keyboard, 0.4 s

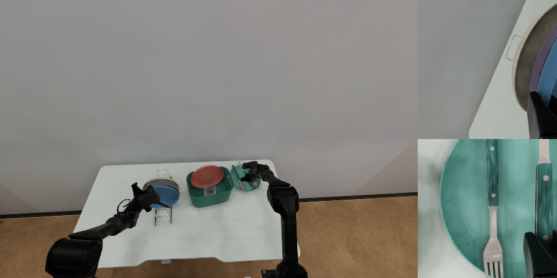R 259 992 625, -10 94 32, 96 1 28, 12. L -276 825 465, 7 49 87, 41 78 -47, 3. Camera 1056, 1 72 70, 100 -2 0

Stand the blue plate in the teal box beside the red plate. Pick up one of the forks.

R> r28 s1 x5 L> d24 r69 s15 i4 q1 l9 x3
